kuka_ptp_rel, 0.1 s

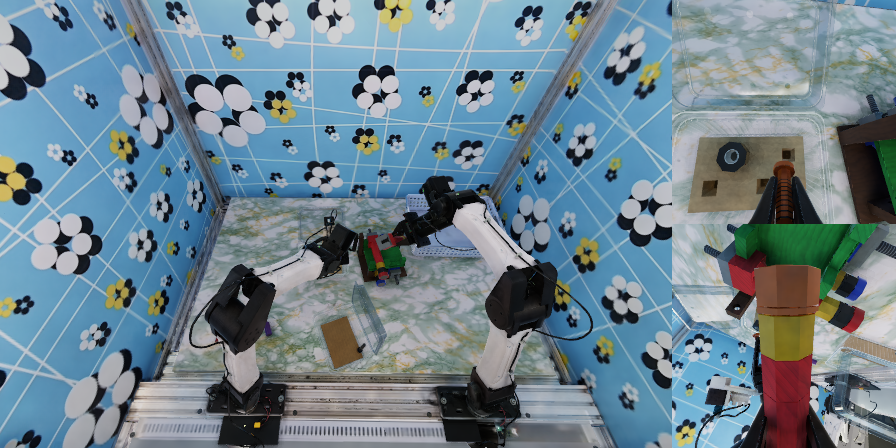R joints 14 110 104 -69 -40 80, 377 -98 214, 6 67 -74, -86 -35 -38, 26. L joints -37 103 71 -21 -22 -34, 408 85 112, 67 -1 -74, 6 -100 7, 9. Camera -124 65 896, 64 1 -77, 1 -100 0

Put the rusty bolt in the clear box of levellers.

R: GRIP(0.0)
L: PTP_REL {A1 -0.04, A2 0.35, A3 -0.03, A4 0.22, A5 -0.26, A6 -0.12}
L: GRIP(0.0)
